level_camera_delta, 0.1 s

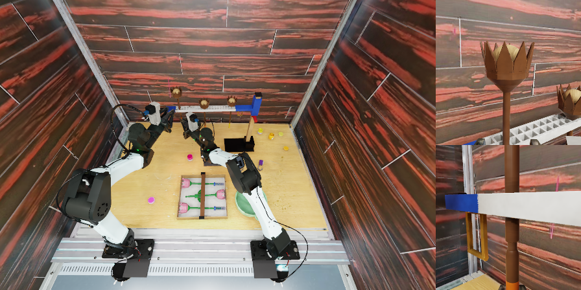R -171 619 663, -70 -27 66, 69 1 73, 8. L -205 510 606, 45 -25 86, 89 0 -46, 30. Camera 859, 2 78 63, 100 -2 0

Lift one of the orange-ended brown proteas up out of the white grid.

R505448496505500503497 L500500500500500500499
